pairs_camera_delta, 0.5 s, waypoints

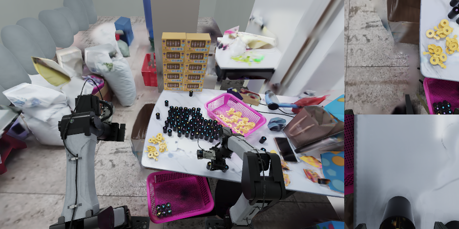R 212 267 848, -28 64 72, 8 -73 68, 64. L -246 80 646, 1 22 98, 100 2 -1, 92. Camera 846, 0 -68 -74

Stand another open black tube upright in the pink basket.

R: position x=+0 y=+1 z=+0 rotation rx=-0.2 ry=+0.1 rz=+0.2 grip=-40 | L: position x=+0 y=+0 z=+0 rotation rx=+0.1 ry=+0.0 rz=+0.0
